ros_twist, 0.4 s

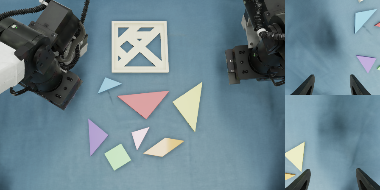R 284 -228 101, 9 1 -100, 9 -100 0, 76. L 247 171 88, 2 -2 -100, -51 -86 0, 59. Camera 2 1 853, 30 -1 -96, 0 -100 1

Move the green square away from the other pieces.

right_twist: {linear: {x: 0.000, y: 0.000, z: 0.000}, angular: {x: 0.00, y: 0.00, z: 0.00}}
right_gripper: {position: 0.076}
left_twist: {linear: {x: 0.061, y: 0.053, z: -0.001}, angular: {x: 0.00, y: -0.01, z: 0.17}}
left_gripper: {position: 0.058}
